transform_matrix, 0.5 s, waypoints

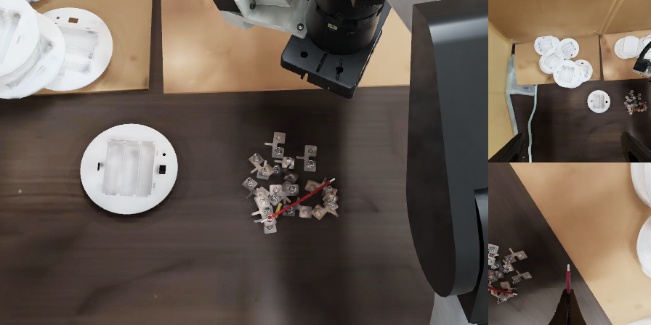R 355 -87 51, 3 1 -100, 90 -43 2, 2. L 279 197 324, 50 2 -87, 0 -100 -3, 93. Camera -1 -1 712, 38 -1 -93, 0 -100 1
right matrix: 0.429 0.903 0.028 0.355 0.903 -0.429 0.006 -0.087 0.017 0.023 -1.000 0.051; gripper: 0.002
left matrix: 0.867 -0.004 0.498 0.279 -0.016 -1.000 0.020 0.197 0.498 -0.025 -0.867 0.324; gripper: 0.093

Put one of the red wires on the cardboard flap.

right matrix: 0.263 0.965 -0.012 0.395 0.965 -0.263 -0.001 -0.110 -0.005 -0.012 -1.000 0.017; gripper: 0.000
